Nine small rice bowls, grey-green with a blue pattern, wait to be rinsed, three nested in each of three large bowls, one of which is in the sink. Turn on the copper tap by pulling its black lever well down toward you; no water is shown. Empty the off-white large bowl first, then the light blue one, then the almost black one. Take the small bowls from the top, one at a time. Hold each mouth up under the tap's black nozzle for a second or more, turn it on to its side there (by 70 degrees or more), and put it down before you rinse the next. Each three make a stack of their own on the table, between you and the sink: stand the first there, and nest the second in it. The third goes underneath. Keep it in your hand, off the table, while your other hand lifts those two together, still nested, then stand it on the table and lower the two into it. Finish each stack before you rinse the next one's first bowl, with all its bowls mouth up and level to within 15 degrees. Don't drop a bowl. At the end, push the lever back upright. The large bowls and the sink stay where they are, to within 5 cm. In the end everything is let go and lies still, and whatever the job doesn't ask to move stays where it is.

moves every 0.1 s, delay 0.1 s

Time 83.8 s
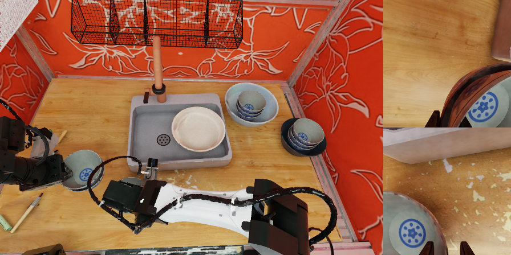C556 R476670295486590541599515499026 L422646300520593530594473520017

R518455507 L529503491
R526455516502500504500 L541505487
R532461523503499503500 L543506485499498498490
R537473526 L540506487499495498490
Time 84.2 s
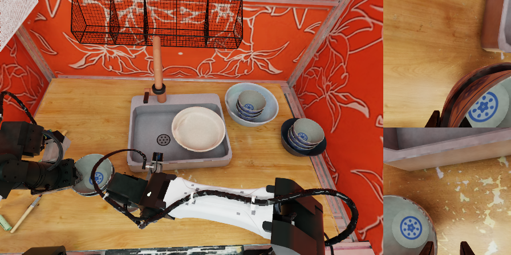C556 R482660299485590541598518498026 L434646296521593529595474515017

R537482525 L538506490499493498490
R534484524501497501500 L536511493500492499490
R531482525502496502500 L533517495500491499490
R528479526503496504500 L522528500501491499490
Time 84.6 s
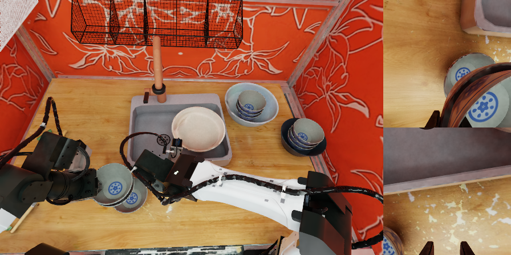C556 R496659309489591540599513496026 L447649291522594526595473514017

R526479527504495504500 L513535505502491499490
R527480527504495504500 L506534509503493499490
R526481527504495504500 L504529512505495499490
R526481527504495504500 L506520513505497499490
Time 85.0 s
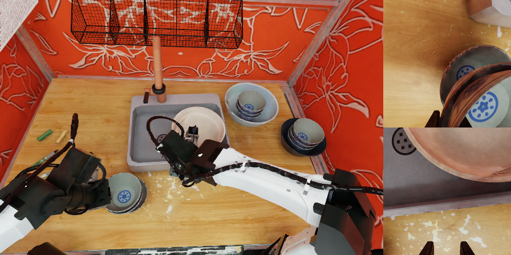C556 R507657318489591540599513497026 L448661289520595525594474521017

R526480527505495504500 L507516512505498499490
R526480528505495504500 L506510510504499499490
R526480528505495504500 L504507507503499500490
R526480529505495503500 L503504505
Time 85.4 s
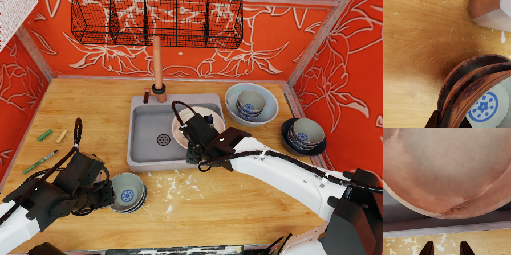C556 R518655327489591540599513497026 L450664291522593528594472521017

R525480528505494503500 L502504504
R525479529506494503507 L502504504
R524476530506494504507 L502504504
R524474532507495504500 L502503503
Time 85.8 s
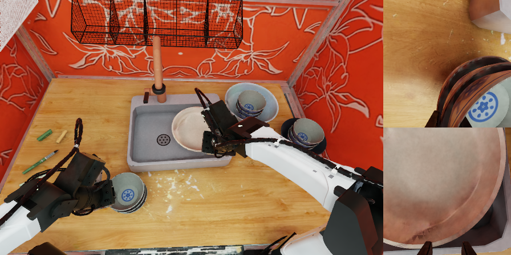C556 R530655335490592539599512497032 L450665291521593529594472521017

R523472535508495504500 L501501503
R523474535507494503500
R523477534506494503500
R524482533505494502500
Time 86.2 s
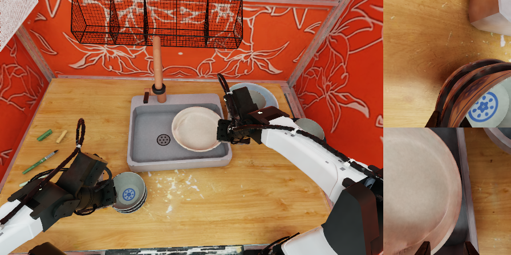C556 R540651346488590542599515498032 L450665292521593529594472521017

R525484531504494501500
R526484531504495501500
R526483532504495501500
R526483531504495501500
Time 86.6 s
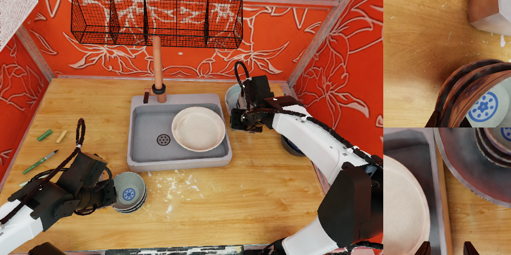C556 R551649355488589543599514499032 L450665292521593529594472521017

R527483531503495501500
R527484530503495501500
R527484530503495501500
R527484529503495501500
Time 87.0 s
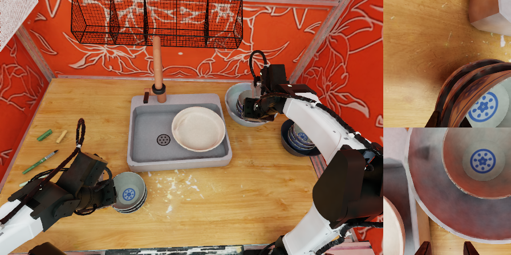C556 R562647365488589544599514500032 L450665292521593529594472521017

R527484529503495501500
R527484529503495501500
R527485528503495501500
R516487518502495501500
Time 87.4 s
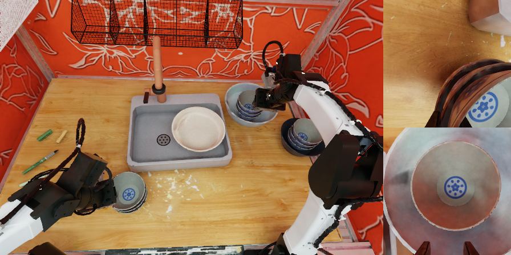C556 R572645375487589544599514501032 L450665292521593529594472521017

R513488516502496501500
R511489514502496501500
R513487518503496501500
R509489514502497501500
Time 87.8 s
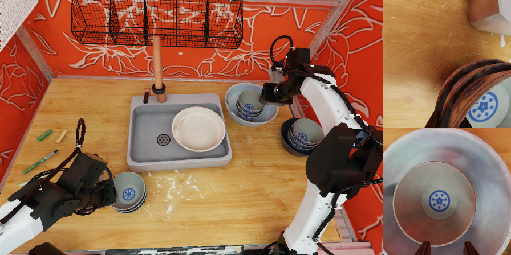C556 R578644380487589544599513503032 L450665292521593529594472521017

R509491511502498501500
R506492509502498501500
R505492509502497502500
R505492510502498502500
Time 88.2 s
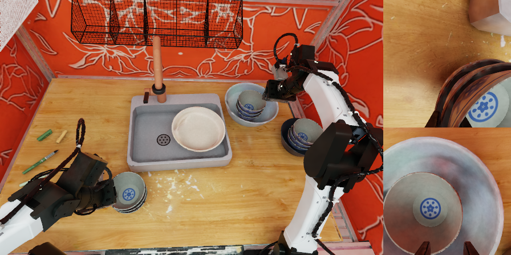C556 R581645383487589544599513504032 L450665292521593529594472521017

R505492509503498502500
R504492508503498501500
R503492508503498501500
R502491509503498501500
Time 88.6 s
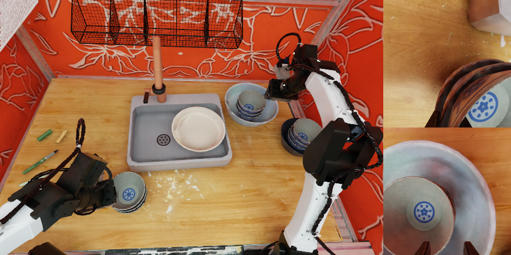C556 R584645385487589543599513504032 L450665292521593529594472521017

R501491508503498501500
R499491505503499502500
R498491504503499502500
R497490504503499502500
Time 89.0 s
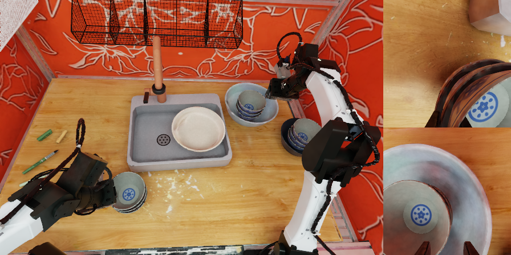C556 R585645386486589543599513504032 L450665292521593529594472521017

R497490504503499502500
R498491504503499501500
R499493503
R500497501
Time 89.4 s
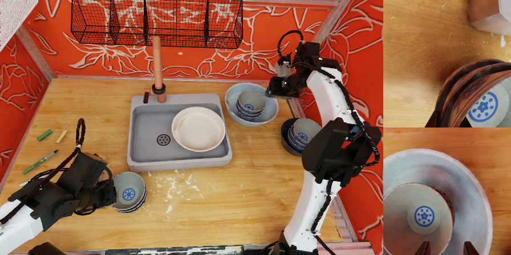C556 R584644386485588545599514505032 L450665292521593529594472521017

R500497501
R500498501
R500498501
R500498501
R500498501
R500498501
R500498501
R500498501
R500498501
R500498501
R500498501 L500500500500500500518
R500498501 L500500500500501500518
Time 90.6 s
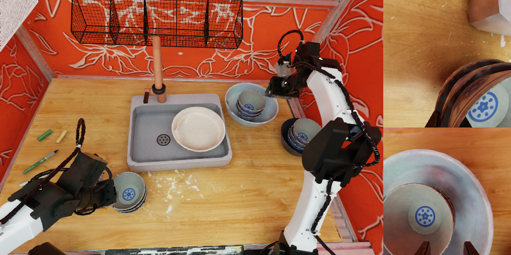C556 R584644386485588545599515506032 L450665292521593530594472521018

R500498501 L500500500500500500516
R500498501 L498504495
L496507492497501502500
L496507492497500502500
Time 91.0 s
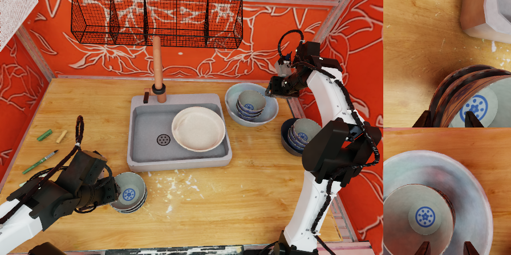C556 R584643387485588545599514506032 L451663294522592532593470520034

L496506492497500502500
L496506492497500502500
L496506493497500502500
L497506494497500501500
L498504496
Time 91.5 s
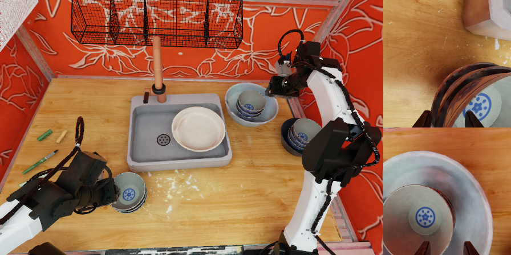C556 R584643387485588545599514506032 L450664293521593531594472521034

L499502498
hold
hold
hold
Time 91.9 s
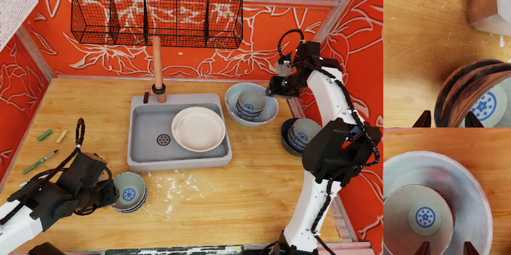C556 R584643387485588545599514506032 L450665292521593530594472521034

R501508505499501501500 L500488498
R502516511499501503500 L499475495
R500527512499501504500 L496463495501502501500
R498541509497501505500 L495455499503504501500
R495547503496501505500 L484464503504508505500
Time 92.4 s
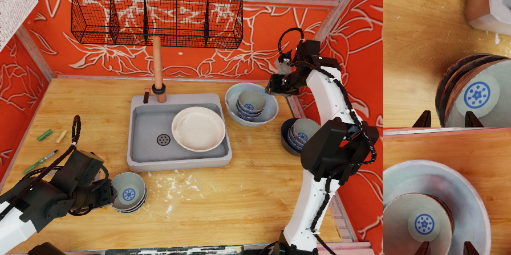C556 R584645390484586548599514506032 L450657291521593530594472520034

R494549501496501504500 L474476507503511508500
R494538501497501503500 L467488512504513510500
R496525502498501503500 L468494516505517510500
R498515502 L470494520506520511505
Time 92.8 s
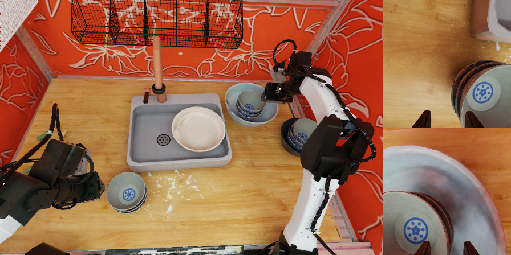C556 R584653390484587546599516505032 L439653293515594532597480514034

R498515500498501503500 L471492523507521511505
R497516498497501503500 L474487524508522510500
R496517497496500503500 L478483523508520508500
R496516496496500503500 L483482522508518507500
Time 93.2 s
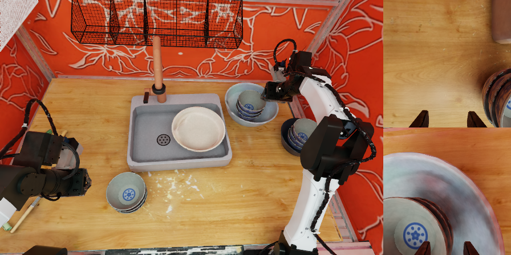C556 R584654391484586547599516505032 L429652298510594531599489499038

R497513496497500502500 L491485517507514505500
R498508497 L492488514506512504500
L492489513505510503500
R500498501 L490488514506509503500
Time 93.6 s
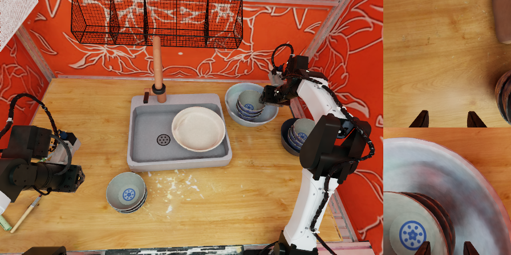C556 R583658390482588545598518504032 L425651300509594532599494489038

R500498501 L492488514506508503500
L493488514506507503500
L493488515506507503500
L493488515506506502500
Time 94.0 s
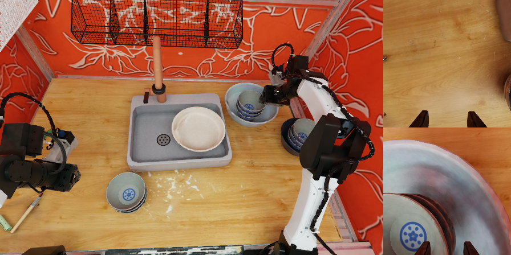C556 R583657390482587545598518504032 L422650301508594533598497483038

L494488514506505502500
L497488513506504501500
L499489513505503500500
L499489512505502500500
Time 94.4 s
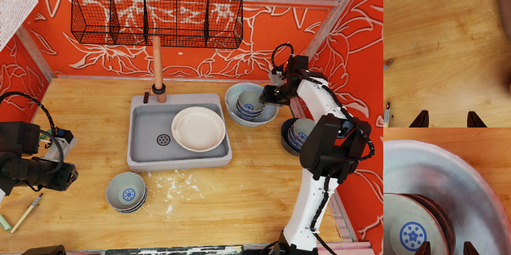C556 R583657390482588545598518504032 L421650302508594533598499479038

L499490512505502500500
L499490511505501500500
L499491510504501500500
L500494507503500499500
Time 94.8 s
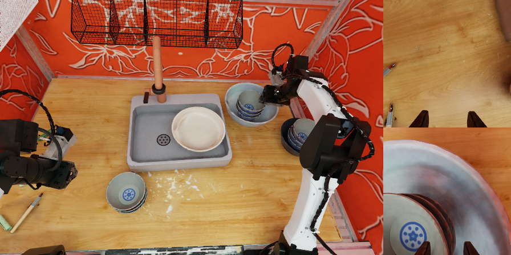C556 R583657390482588545598518504032 L421648304508593535598500478038

L500497504
hold
hold
hold
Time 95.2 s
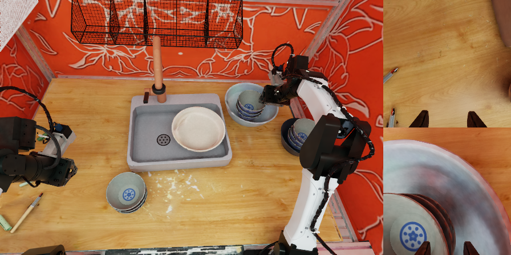C556 R583657390482588545598518504032 L421647305509593537598499478038

hold
R501499500500500500468
R501499500500500500468
R500499500500500500487
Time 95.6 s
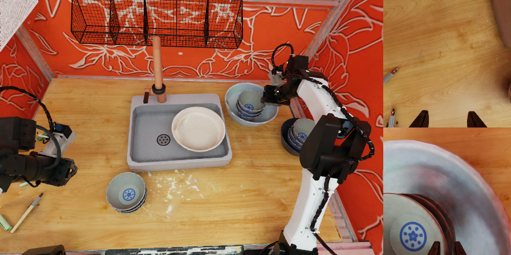C556 R583657390482587545598518504006 L421647305509593537598499478038

R500499500500500500495
R500499500499500500495
R501499500499500500495
R501491500
R501482500
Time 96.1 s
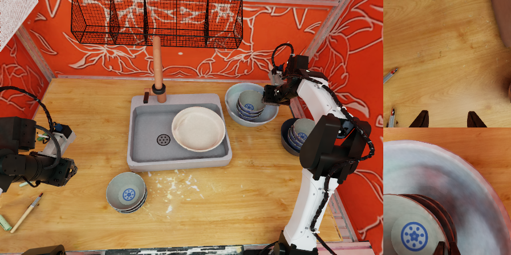C556 R583657390482588544598519504006 L421647305509593537598499478038

R499470500
R498460500
R492457496501499500495
R487460492500498500495
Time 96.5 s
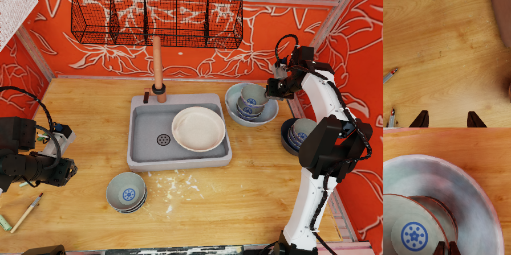C556 R583645391482587547598518504006 L421647305509593537598499478038

R477469485498497501495
R468470483498495502495
R460473482499495502495
R458468481501496502495
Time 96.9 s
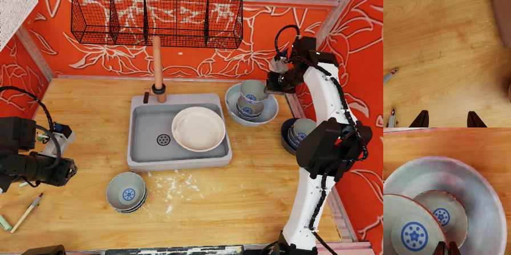C556 R576641387480589541598519508006 L421647305509593537598499478038

R457463480504496502495
R458462478505497502495
R458465479505498502495
R459470483506498502495
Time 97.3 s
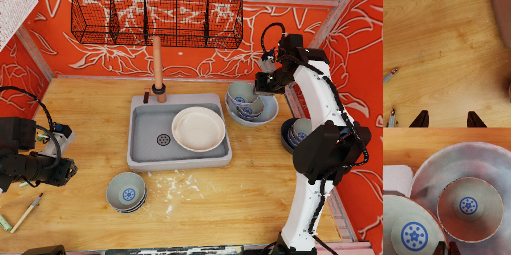C556 R563636380476589539597520513006 L421647305509593537598499478038

R458476486506498502495
R458479487506498503495
R458480489507498503495
R458479491508498503495
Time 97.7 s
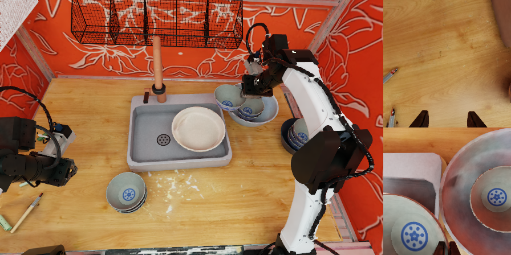C556 R550636374474589536596521517006 L421647305509593537598499478038

R458480492508498503495
R457480493508498503495
R457481492508499504495
R457482492508499504495
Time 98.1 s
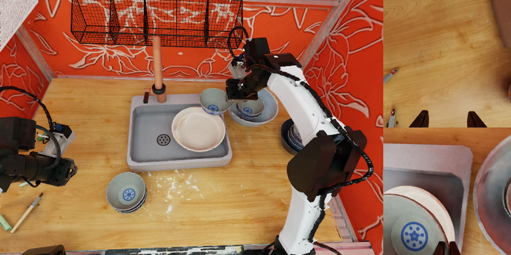C556 R536636369471589535595522522006 L421647305509593537598499478038

R457481492508499504495
R458479493508498504495
R458479493508498505495
R458480492508498505495
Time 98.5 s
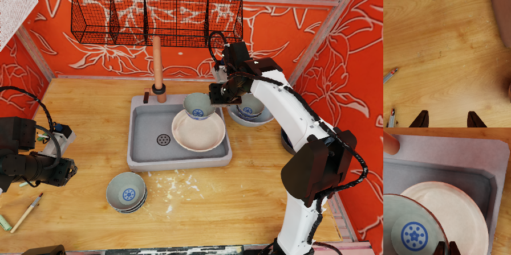C556 R523637365469589534594523527006 L421647305509592537598499478038

R457481491507499505495
R457481491507499505495
R470481496507500505495
R473483499507500505495
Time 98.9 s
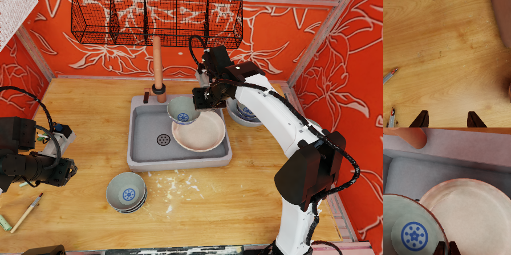C556 R510637360466588533592524531006 L421647305509592537598499478038

R477485501507500505495
R476486501507500504495
R477487500506500504495
R480492501505500504495
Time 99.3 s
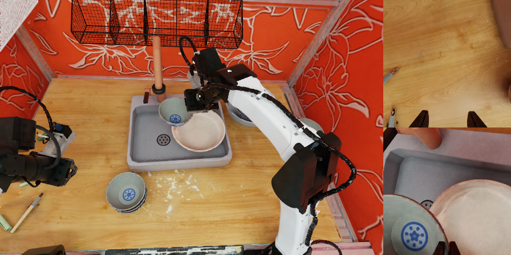C556 R505636358464587534591524533006 L421647305509592537598499478038

R485495504505501504495
R488498505505501504495
R488501505504501503495
R487500503504500503495
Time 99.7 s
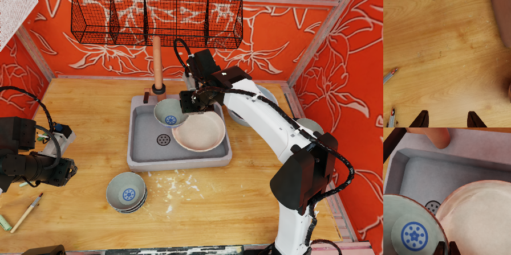C556 R502638357464587534591525533006 L421647305509592537598499478038

R486498504505500503495
R486501504505500503495
R489501504504501503495
R491498505504501503495
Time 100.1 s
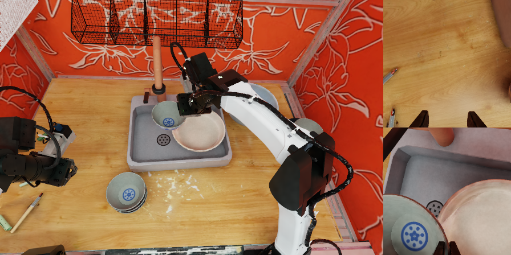C556 R500640356463587534591525534006 L421647305509592537598499478038

R492494506504501503495
R493493506504501503495
R493494505504501503495
R493494505504501503495
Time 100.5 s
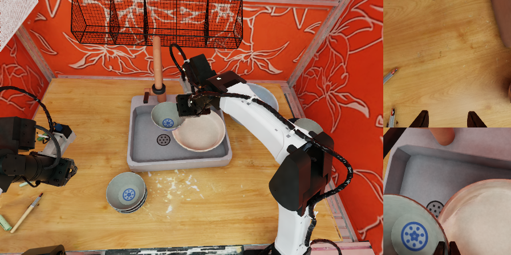C556 R500640357463586535591525534006 L421647305509592537598499478038

R493494504504500503495
R495496502503500502495
R498496501
R500496501
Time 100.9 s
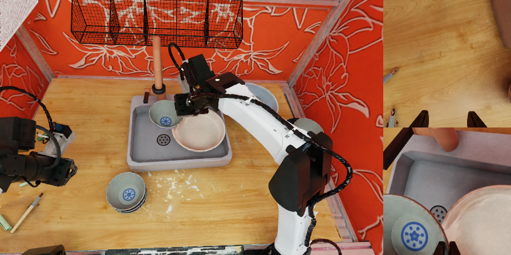C556 R498640358461585537590526534006 L421647305509592537598499478038

R501495500
R501496500
R501496500
R501496499
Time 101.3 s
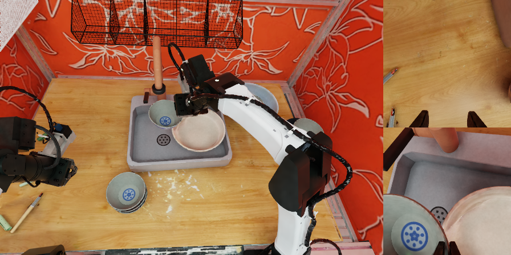C556 R498639358461584537590526534006 L421647305509592537598499478038

R501496499
R501496499
R501496499
R501496499
R501497499
R501497499
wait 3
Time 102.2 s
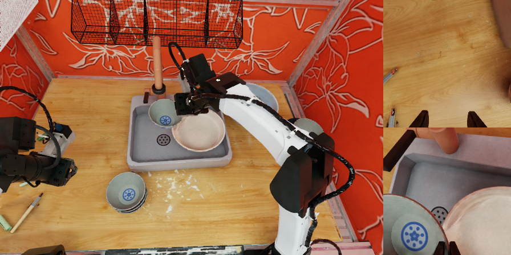C556 R498638358461584538590526534006 L421647305509592537598499478038

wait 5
R500497500507500499495
R500494499515500498495
R499489498522500498495
R495479503528499499495
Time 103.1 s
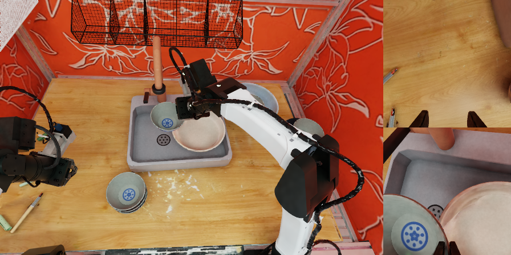C556 R500641354464583543591521535006 L421647305509592537598499478038

R493473509531499501495
R493471513533499501495
R494473514533500500495
R494474513534500500495
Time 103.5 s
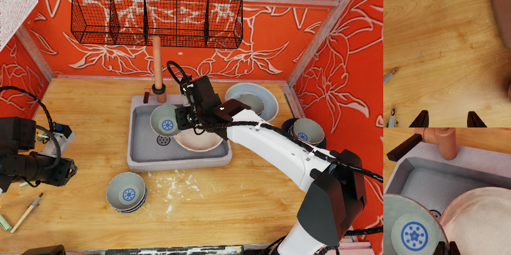C556 R500638352463571560590511542006 L421647305509592537598499478038

R493473512534500500495
R494470511534501501495
R494466512535501502495
R494464511536502502495
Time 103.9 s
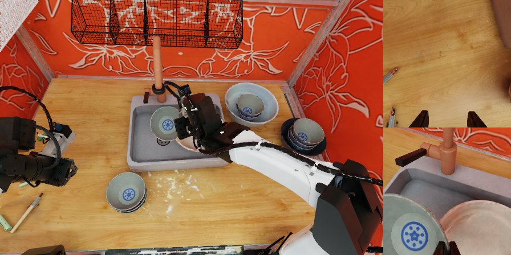C556 R499637351463555575589497546006 L421647305509592537598499478038

R495463509536502502495
R495462508536502503495
R496461506536502503495
R497460505537502504495
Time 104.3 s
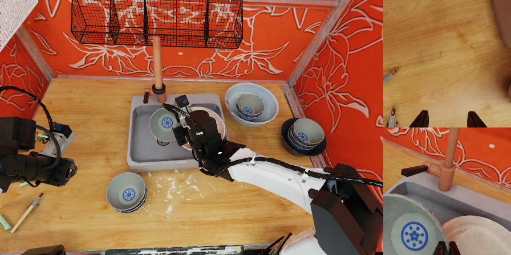C556 R499636350462534586587483546006 L421647305509592537598499478038

R497461504537502504495
R497466503536502504495
R497473502535502503495
R498477499534501502495
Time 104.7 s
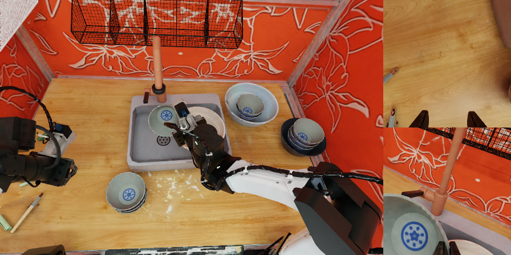C556 R498630350460507592587471540006 L421647305509592537598499478038

R499477497534501502495
R500474495534501503495
R500475495527501504495
R501477495519500505495
